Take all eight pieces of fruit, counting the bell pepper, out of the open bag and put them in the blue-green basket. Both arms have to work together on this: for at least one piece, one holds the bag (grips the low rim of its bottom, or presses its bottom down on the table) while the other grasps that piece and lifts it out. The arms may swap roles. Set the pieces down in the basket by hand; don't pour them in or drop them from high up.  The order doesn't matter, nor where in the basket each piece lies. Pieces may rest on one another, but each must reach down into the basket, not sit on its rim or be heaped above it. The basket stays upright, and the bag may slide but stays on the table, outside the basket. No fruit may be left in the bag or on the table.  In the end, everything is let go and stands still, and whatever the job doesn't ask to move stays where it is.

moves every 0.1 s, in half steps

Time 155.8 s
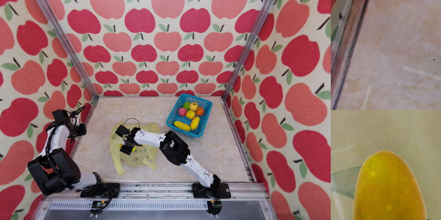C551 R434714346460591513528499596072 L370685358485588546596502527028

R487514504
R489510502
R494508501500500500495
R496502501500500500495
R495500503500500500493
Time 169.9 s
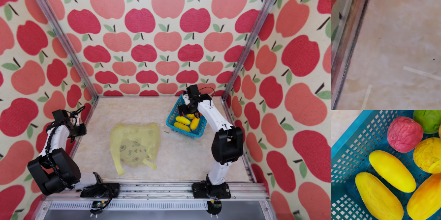C551 R534673390485589544596502529093 L370685358485588546596502527028

R501444516521506497500
R501444516520506499500
R501444516520504499500
R501444516520504499500
R501444516520504499500
R501444516520504499500
R501444516520504499500
R501444516520504499500
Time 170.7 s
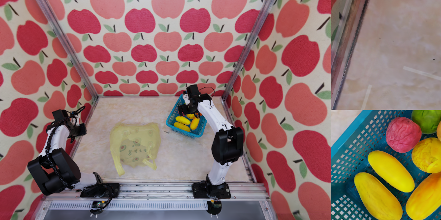C551 R535671390487588545596500528093 L370685358485588546596502527028

R499448516518504499500
R500460514514504500500
R498480512508502501500
R501496508
R501500508
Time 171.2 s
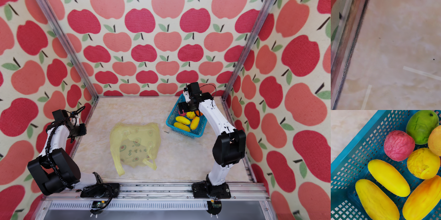C551 R534665391487585550596499527093 L370685358485588546596502527028

R499500508
R499500508
R501500508
R501500508
R499500508
R499500508
R501500508
R501500508
R501500508
R501500508
R499500508
R499500508
R499500508
R501500506
R501500506
R499500506
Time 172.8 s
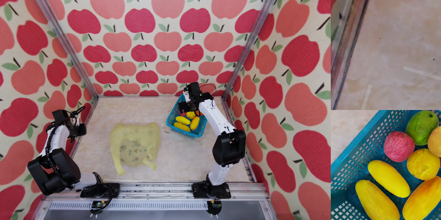C551 R534665391487585551596499527093 L370685358485588546596502527028

R499500506
R499500506
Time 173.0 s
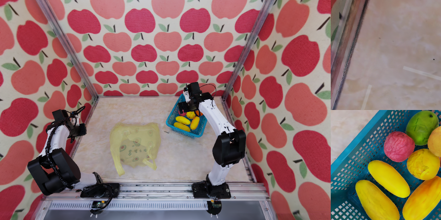C551 R534665391487585551596499527093 L370685358485588546596502527028

done
